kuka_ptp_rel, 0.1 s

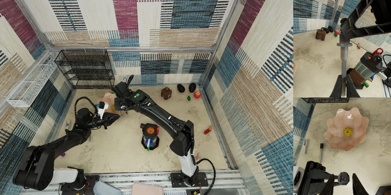R joints 51 111 121 -59 7 39, 340 72 266, 49 42 -77, 24 -91 -34, 30. L joints -12 77 32 32 56 -10, 309 99 198, 37 -92 -13, -84 -39 37, 6. Camera -132 -73 893, 64 -1 -77, -3 -100 -1

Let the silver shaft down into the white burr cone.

R: PTP_REL {A1 0.00, A2 -0.12, A3 -0.17, A4 0.05, A5 0.00, A6 0.00}
R: GRIP(30.3)
L: PTP_REL {A1 0.00, A2 0.00, A3 0.00, A4 -0.07, A5 0.00, A6 0.00}
L: GRIP(0.0)
